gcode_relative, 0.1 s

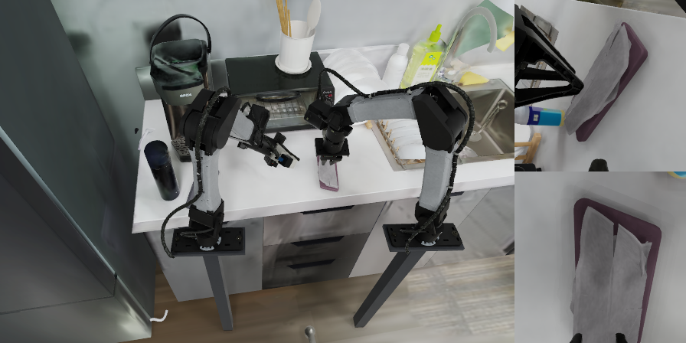R 254 -64 62, 14 0 -99, -3 -100 0, 22. L 261 39 76, -5 -87 -50, -49 46 -75, 0. Camera -481 180 902, 64 -1 -77, -2 -100 0

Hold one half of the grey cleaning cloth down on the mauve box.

T1 G91 G1 X-3.4 Y-1.5 Z11.7 A-0.1 B0.1 C-0.1 S23.4
